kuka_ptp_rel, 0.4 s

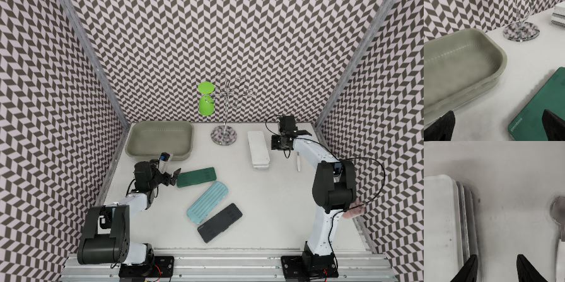R joints 6 116 93 -34 6 9, 512 -270 103, 54 -5 -84, -9 -100 0, 43. L joints 2 82 28 28 25 19, 384 250 107, 83 -39 -41, -47 -88 -11, 93. Camera -117 57 897, 63 0 -77, 0 -100 0

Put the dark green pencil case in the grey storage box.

R: PTP_REL {A1 -7.15, A2 2.66, A3 2.74, A4 -6.22, A5 -2.65, A6 -3.44}
R: GRIP(42.0)
L: PTP_REL {A1 -1.58, A2 2.50, A3 8.68, A4 -15.70, A5 3.25, A6 8.98}
